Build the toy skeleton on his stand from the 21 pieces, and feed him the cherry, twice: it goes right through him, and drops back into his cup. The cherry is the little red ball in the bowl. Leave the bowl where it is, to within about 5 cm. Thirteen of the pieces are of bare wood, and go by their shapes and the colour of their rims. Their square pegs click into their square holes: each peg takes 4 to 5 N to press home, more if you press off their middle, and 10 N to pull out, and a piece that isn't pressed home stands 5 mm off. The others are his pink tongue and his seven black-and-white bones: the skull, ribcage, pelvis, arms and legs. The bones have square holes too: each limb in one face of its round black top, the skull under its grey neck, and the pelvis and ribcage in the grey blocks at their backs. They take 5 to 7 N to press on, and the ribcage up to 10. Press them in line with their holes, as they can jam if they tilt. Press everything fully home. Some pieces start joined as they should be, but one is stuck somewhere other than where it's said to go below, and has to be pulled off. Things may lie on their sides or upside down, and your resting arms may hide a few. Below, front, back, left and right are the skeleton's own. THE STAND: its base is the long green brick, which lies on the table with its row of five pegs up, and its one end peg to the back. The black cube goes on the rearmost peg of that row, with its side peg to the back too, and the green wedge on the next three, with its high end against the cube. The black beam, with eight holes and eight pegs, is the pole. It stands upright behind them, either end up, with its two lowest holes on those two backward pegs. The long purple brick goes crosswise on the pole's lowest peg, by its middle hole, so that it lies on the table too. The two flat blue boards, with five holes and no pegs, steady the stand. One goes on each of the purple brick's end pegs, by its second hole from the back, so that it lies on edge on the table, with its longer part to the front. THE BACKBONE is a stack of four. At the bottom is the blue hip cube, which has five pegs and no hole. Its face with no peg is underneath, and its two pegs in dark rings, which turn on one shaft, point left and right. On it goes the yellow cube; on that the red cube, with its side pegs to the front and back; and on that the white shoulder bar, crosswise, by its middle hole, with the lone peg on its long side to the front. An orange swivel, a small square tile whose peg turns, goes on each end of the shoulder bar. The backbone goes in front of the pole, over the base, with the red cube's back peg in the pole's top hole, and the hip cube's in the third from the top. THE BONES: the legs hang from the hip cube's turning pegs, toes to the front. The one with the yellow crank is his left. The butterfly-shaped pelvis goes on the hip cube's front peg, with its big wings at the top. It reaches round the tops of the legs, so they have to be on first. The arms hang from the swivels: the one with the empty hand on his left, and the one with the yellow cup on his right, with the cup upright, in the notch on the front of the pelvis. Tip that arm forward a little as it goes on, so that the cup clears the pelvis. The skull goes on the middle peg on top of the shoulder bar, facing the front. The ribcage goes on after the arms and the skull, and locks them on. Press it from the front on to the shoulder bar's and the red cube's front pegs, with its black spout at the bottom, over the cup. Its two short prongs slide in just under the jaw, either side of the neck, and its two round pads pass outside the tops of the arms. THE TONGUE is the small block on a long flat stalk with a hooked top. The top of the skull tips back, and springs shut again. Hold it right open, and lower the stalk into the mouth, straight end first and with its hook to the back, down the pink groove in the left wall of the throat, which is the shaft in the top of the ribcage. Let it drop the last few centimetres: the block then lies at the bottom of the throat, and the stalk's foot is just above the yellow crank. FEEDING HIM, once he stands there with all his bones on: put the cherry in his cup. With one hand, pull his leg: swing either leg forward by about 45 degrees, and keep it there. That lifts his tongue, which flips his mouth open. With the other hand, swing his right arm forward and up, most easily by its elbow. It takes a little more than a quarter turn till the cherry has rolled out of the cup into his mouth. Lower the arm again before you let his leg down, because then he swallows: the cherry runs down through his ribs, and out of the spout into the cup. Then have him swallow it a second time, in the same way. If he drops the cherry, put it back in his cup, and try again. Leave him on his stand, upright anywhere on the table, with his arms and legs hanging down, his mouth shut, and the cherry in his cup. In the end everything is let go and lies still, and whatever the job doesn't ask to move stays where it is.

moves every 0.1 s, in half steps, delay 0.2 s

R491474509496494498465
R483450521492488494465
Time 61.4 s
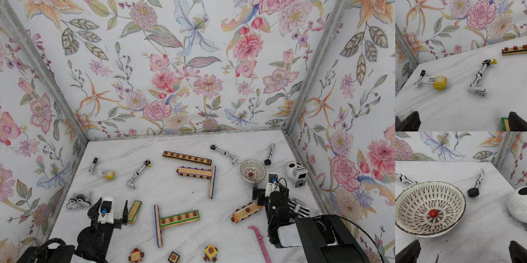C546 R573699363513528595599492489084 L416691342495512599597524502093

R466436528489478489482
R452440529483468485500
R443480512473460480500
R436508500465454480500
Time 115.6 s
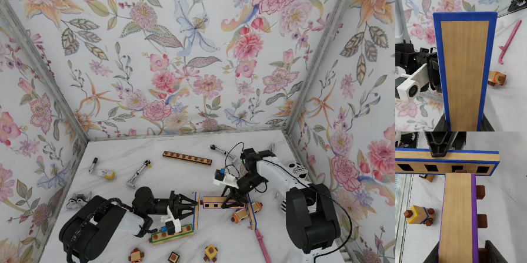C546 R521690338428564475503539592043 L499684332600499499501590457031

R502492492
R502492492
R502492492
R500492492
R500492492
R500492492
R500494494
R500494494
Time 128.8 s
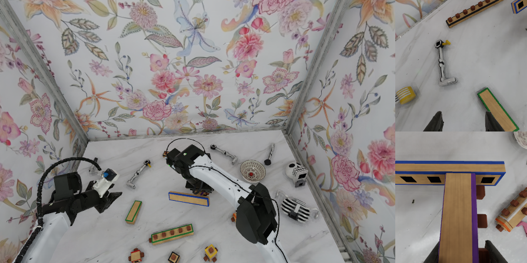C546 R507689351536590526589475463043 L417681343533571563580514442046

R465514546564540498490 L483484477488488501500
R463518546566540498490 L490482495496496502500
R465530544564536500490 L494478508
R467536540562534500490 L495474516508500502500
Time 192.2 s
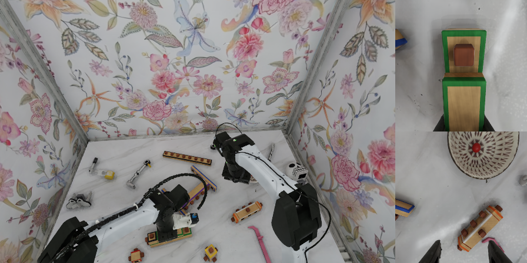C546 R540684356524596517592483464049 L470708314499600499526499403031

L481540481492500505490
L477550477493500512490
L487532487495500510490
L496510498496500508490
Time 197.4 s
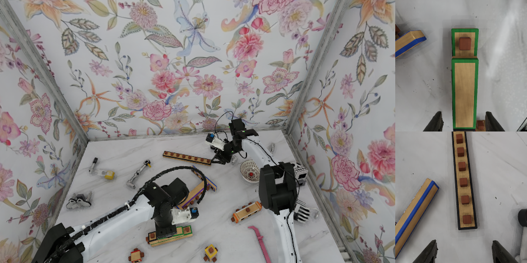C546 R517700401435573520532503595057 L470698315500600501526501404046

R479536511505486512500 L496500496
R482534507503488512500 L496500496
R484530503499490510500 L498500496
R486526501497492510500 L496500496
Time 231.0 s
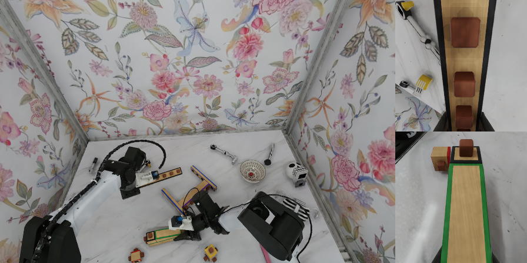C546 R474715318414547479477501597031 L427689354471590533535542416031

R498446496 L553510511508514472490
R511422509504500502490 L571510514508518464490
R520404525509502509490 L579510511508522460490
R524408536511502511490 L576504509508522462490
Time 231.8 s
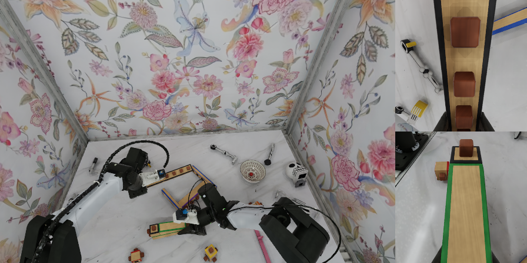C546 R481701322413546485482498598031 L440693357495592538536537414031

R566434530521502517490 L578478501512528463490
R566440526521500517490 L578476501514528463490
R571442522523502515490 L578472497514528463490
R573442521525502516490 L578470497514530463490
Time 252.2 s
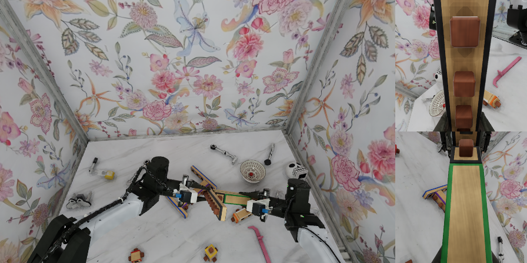C546 R534672336409520535517440578031 L509665334598520493483558421031

R490498495 L508508500
R490498495 L508508500
R485490491498492500490 L514512495498502508490
R481480487500486496490 L519516489497506512490
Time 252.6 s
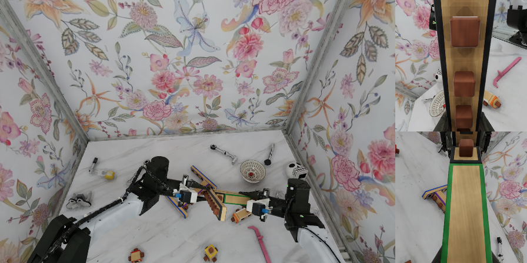C546 R534672336409520535517440578031 L509664334598520494483559421031

R473476478502488502490 L525520484496512506490
R466476468503490508490 L530526476494516498490
R462484466505476514490 L534536468494506502490
R460480471509460519490 L540536466496496506490
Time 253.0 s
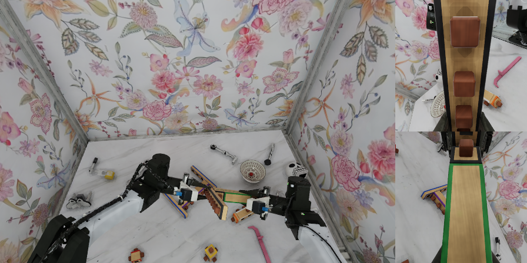C546 R534671336409521536518440578031 L509663334598520491481559422031

R469488480507472518490 L528530476496492502490
R477492477505488516490 L515518483496498494490
R482476473508488504490 L515510479500506502490
R483466477506482492490 L515508477499512514490
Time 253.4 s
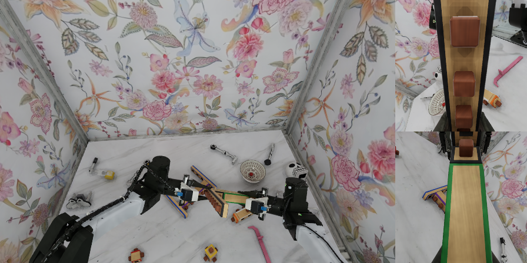C546 R534674337408518536519442579031 L510666335598519495485558420031

R474458472508480499490 L524510471498516508490
R462458462510480507490 L532520466494518500490
R470490462503486508490 L522536467492510501490
R478502473500486506490 L515536477494504504490
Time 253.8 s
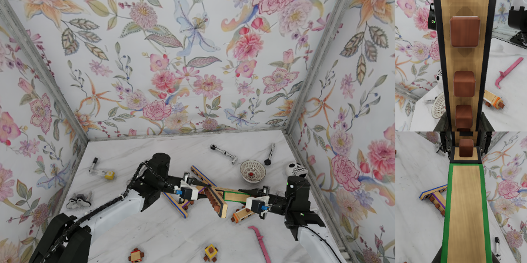C546 R534670337410520538519440577031 L510662335598519491482559422031

R483504483500486504490 L509530483494500504490
R487506487500486504490 L507526486496496504490
R491508489500488502490 L503522490498496504490
R493508492500490502490 L502518492498496504490
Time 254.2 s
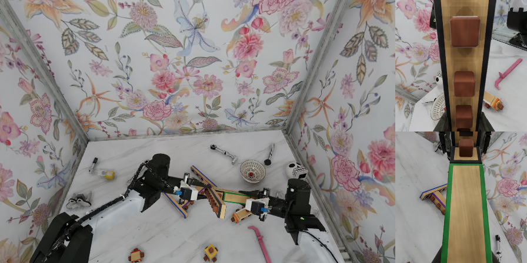C546 R534671337410520537519441578031 L510664335598519492482558421031

R496506494500494502490 L498512496500494504490
R500508496500498500490 L496508500500494504490
R504512500498500498490 L492506501500494502490
R506512500 L490506503500492502490
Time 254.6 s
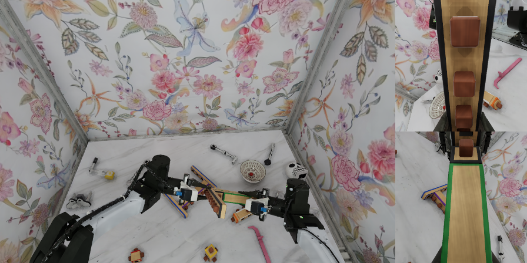C546 R534672337409520537519441579031 L510664335598519492482558420031

R506512500 L492506501500494502490
R504512500 L494504498500494502490
R502510498 L496502498
R502510498 L494502498
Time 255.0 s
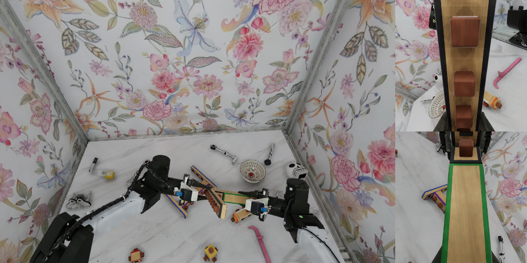C546 R534672337409520536519442579031 L510665335598519492482558420031

R504510498 L494502498
R504510498 L496502498
R504510498 L494502498
R502510498 L494502498
R502510498 L494502498
R502510498 L494502498
R504510498 L494502498
R504510498 L496502500
R504510500 L496502502
R504510500 L496502504
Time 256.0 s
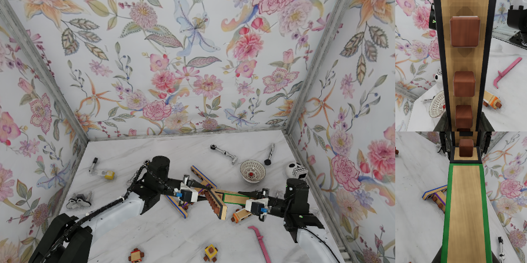C546 R534672336409520535518441579031 L510665334598519493483558420031

R504510500 L498502504
R500502498500500500490 L500502500500500500490
R494496496502498502490 L504502496
R494496496 L504504496
R494494496502496502490 L506504494500502500490
R494496494 L506506494
R494498494 L504506496
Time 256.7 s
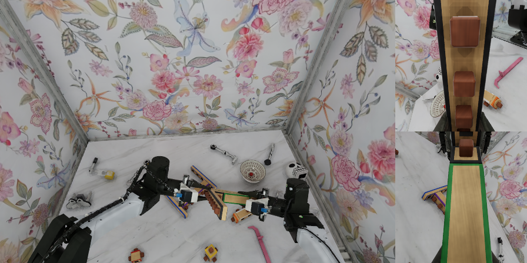C546 R534672337409519536518441578031 L510664334598519494484559421031

R494498494 L504506496
R494496494 L504506496
R494498494 L504508496
R494498494 L504506496
R487486489502488498490 L513512489498506508490
R481476483504482496490 L519516481495510512490
R470468472508482502490 L528520476494514506490
R460462461509482511490 L538526466494520500490
R453466457513466519490 L547538459494512504490
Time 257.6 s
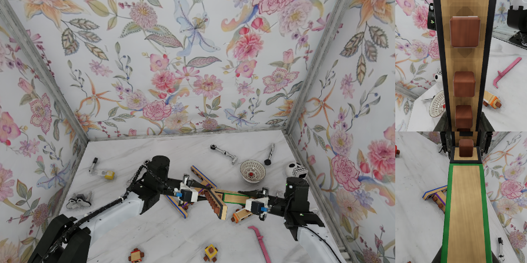C546 R534671337409521535516441579031 L510663334598520493483558421031

R446462459519450523490 L555546455494504508490
R462484472511466519490 L534538472494502502490
R479496477505490516490 L515520483495502492490
R484478473506490504490 L517510481496510500490
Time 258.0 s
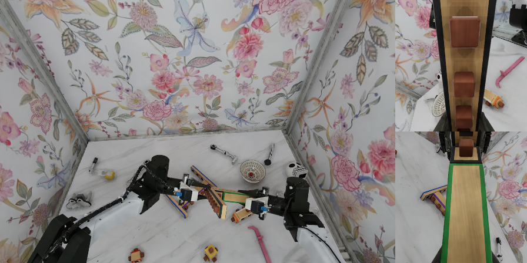C546 R533673338408519534517441579031 L509665335598520496485559420031

R485464479506484492490 L519506481497514512490
R468444470512476501490 L536510470496522508490
R449438453515472513490 L551524455494526502490
R472486466503486508490 L526532472492512501490
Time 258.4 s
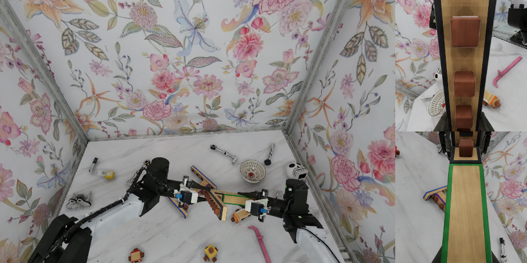C546 R534670337409520536517439578031 L509662335598519494483560421031

R497516492498496504490 L500522496496498502490
R502518500496498500490 L496518504496496502490
R506522502494502498490 L492512507498496502490
R506514502 L494504508
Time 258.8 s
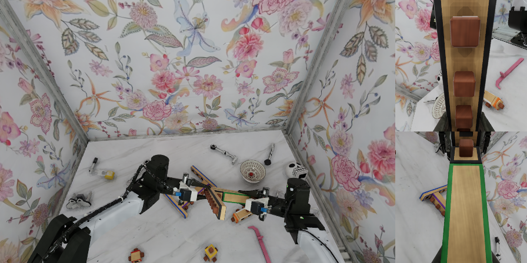C546 R533671337409520536518441578031 L509664334598519494484559421031

R506512500 L498504502
R504512500 L498504502
R504512500 L498504502
R504512500 L498504502
R506512500 L498504502
R506512500 L498504502
R504512500 L498504502
R504512500 L498504502
R504512500 L498504502
R504512500 L498504502
R504512500 L498504502
R504512500
R517514511486514497490 L498502502500500500516
R531516522474524494490 L500500500500500500516
R542518531464534492490 L500500500500500500514
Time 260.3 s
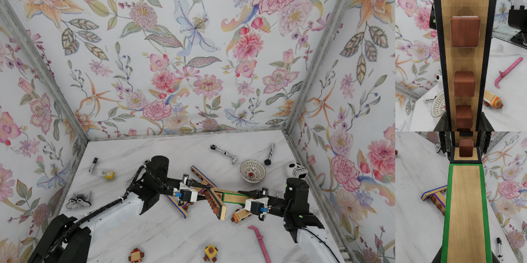C546 R533671337409520536518440578031 L509664334598519494483559421031

R550514539461542490490 L504500496
R554514539459544489490 L472492494
R558518536455546489490 L436486496
R564518534455550489490 L438482500482500505500
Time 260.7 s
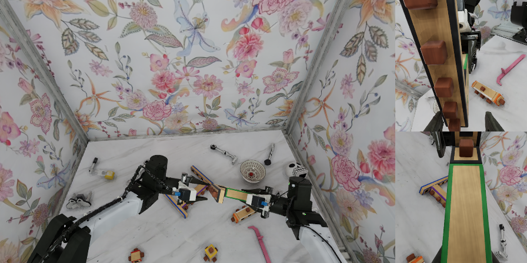C546 R538673339414528543526451583031 L507664337598520497485560422046

R563518526455548489490 L460476498469496510500
R563520518455548489490 L500486498455494513478
R565518514457548489490 L520490503447490517478
R566516508457548489490 L527504512441482520488
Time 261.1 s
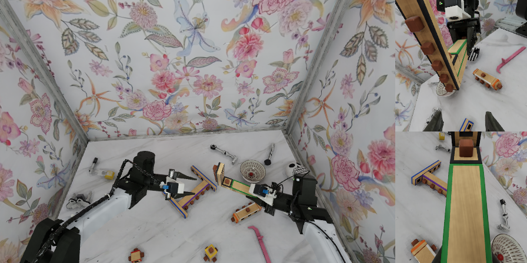C546 R546674343425541552541466585031 L497663341597524502489552415035

R566516504457548489490 L533522516436478524500
R566514498457548489490 L535538516432474526500
R569514492459546489490 L535542518434470526500
R569512486459548487490 L533540516436468524500
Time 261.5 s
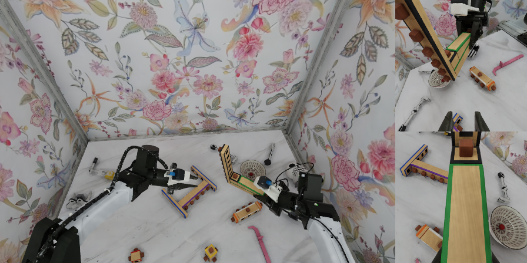C546 R554676342438554557556480580031 L499664344594535505495529404024

R567512480459546487490 L533536516438466524500
R566510474459546487490 L533536516440464524500
R568508470459546487490 L531536514442464524500
R568506464459546485490 L529540512444462525500
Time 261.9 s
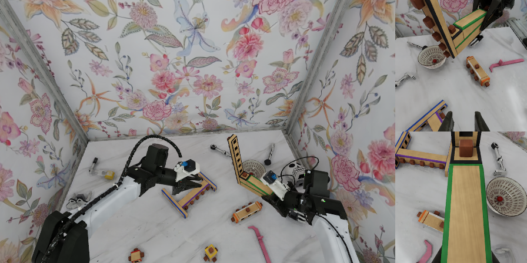C546 R564677339453568556571493570031 L503670348586550510512498401024

R567504458459546485490 L527542510444460527500
R561502458463542486490 L528542508446456527500
R555502457467538486490 L526542506448456527500
R540502470477528489490 L522544503452454527500
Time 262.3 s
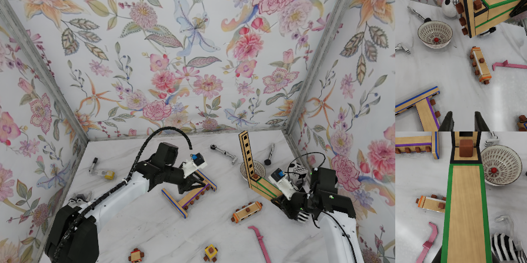C546 R570676334464578551582500558031 L505676350577562512530480407024

R529502482485520489490 L520544503454452527500
R523500491491514491490 L518546501456448527500
R520498497495510492490 L518546499458446527500
R520496501499508492490 L514544497462446528500
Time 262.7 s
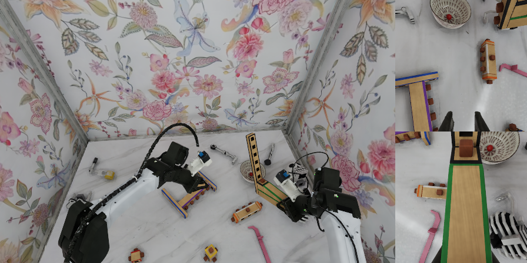C546 R573677330470583547586503550031 L506682351565575514554468422024

R520496503499508492490 L512544497464444528500
R520494503499508492490 L508544495468442528500
R518494503499508492490 L508544495472440530500
R520494503499508492490 L504544492476438531500
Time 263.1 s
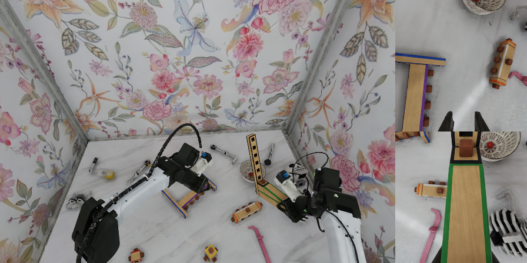C546 R573677330470584546587504550031 L507689351547587516578467447024

R520494503499508492490 L502542492478438531500
R518494503500508492490 L497540490482436531500
R518494503500508492490 L493538490486434531500
R518496503500508492490 L491538487492432532500
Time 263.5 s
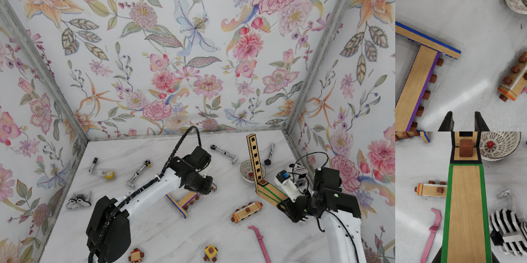C546 R573677330470584546587504550031 L508694351529594518594476475024

R520496503500508492490 L489536485496432532500
R518496503500508492490 L487534485502432532500
R518496503501506490490 L485530487508432533500
R518496503500506492490 L481528487514432533500
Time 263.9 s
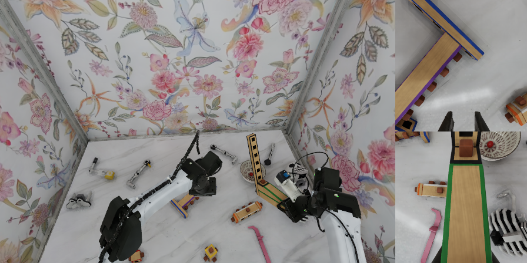C546 R573677330470584546587504550031 L507698350512597522599488501024

R518496503500506492490 L481524487518434531500
R518496503500506492490 L479520485524434530500
R518496503500506492490 L477516487528436530500
R518496503500506492490 L477514487534438528500
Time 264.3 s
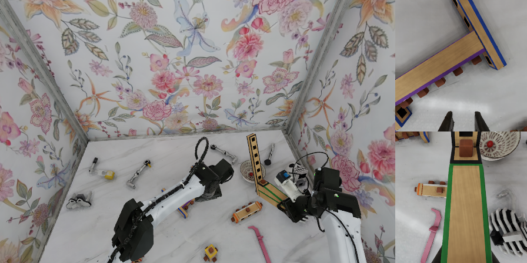C546 R573677329470584546587504549031 L506701350491595530596499530024

R516494503500506492490 L477510489540442527500
R512494505500504494490 L477510487544444527500
R508496502 L477508489549448525500
R504498502 L476512493547456523500
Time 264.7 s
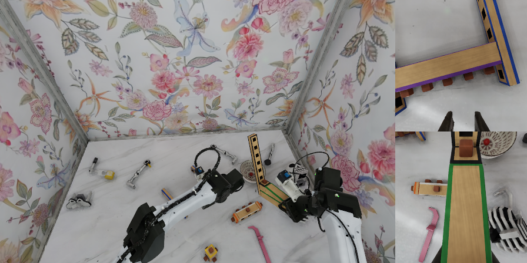C546 R575677330473584546588502548031 L505703349473587541584501555024

R504498502 L470518494543464521500
R504498502 L474512496531476518500
L480506495521486515500
L485506491511494515500
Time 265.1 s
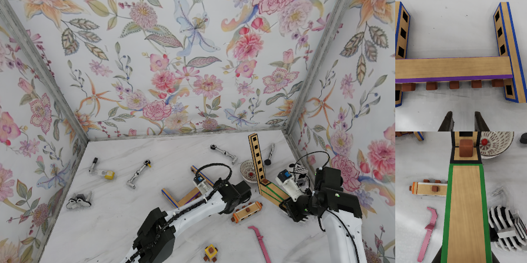C546 R575677330474585546588501548031 L504705350460577550572492569024

L487510487505498516500
L489512485503500516500
L489512485501500516500
L489514485501500516500
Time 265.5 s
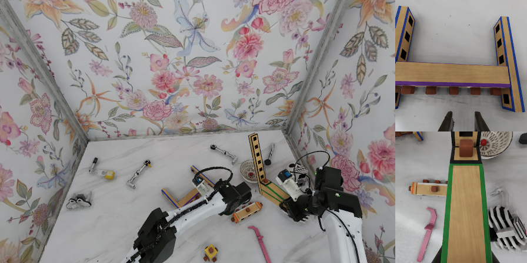C546 R575676330474585547588501548031 L503705351459575552570489571024

L489514483501500516500
L489514483499500516500
L489514483499502516500
L489514483499502516500
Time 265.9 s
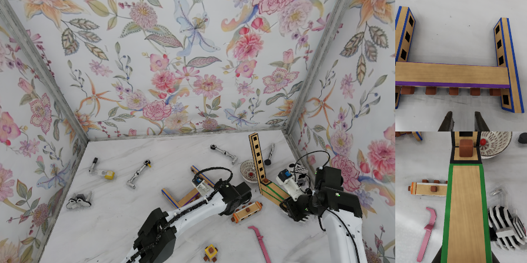C546 R575676330474585547588501547031 L503705351459575552569488571024

L491514483499502516500
L493512486499502516500
L493510486501502516500
L493510486501502516500
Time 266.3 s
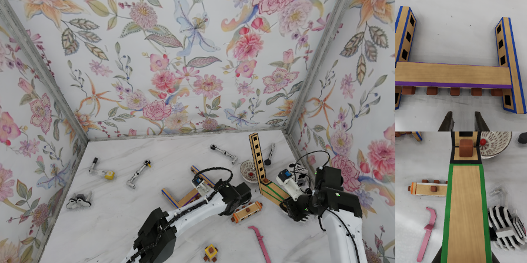C546 R575676330474585547588501547031 L503705351458575552569489571024

L493508486501502514500
L493508486501502514500
L493508486501502514500
L489514489499502516500
L487520491497502518500
L484526495495502520500
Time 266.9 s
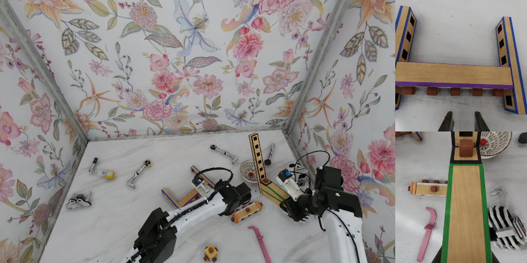C546 R575676330474585547588501547031 L503705351458574552569489571024

L486522493495502518500
L488516495495504516500
L490508497495504514500
L488510501495504514500
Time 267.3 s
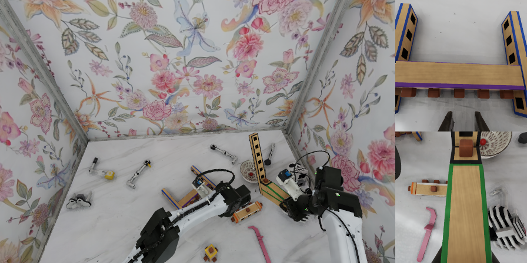C546 R575676330474585546588501547031 L502709350455574551570494571024

L486514501495502514500
L486512501495502514500
L488508499495502512500
L492502498497502510500
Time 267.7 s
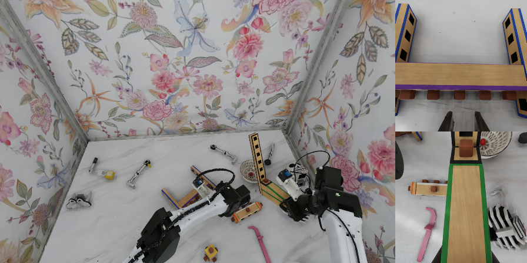C546 R575676330474585547588501547031 L501711351454573550571497571024

L492502496497502510500
L492500496497502510500
L492502496497502510500
L492502496497502510500
L492504494497502510500
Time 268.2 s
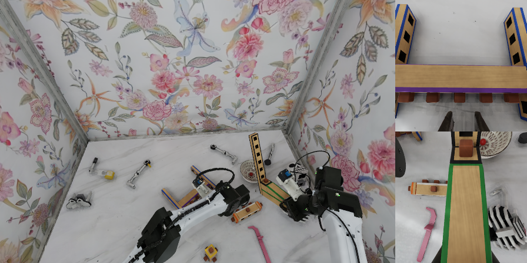C546 R575676330474585547588501547031 L501710351454573550571497571024

L492504494497502510500
L492504496497502510500
L492504496497502510500
L492504496497502510500
L492504496497502510500
L492504496497502510500
L492502496500500508500
L494500496
L498498498
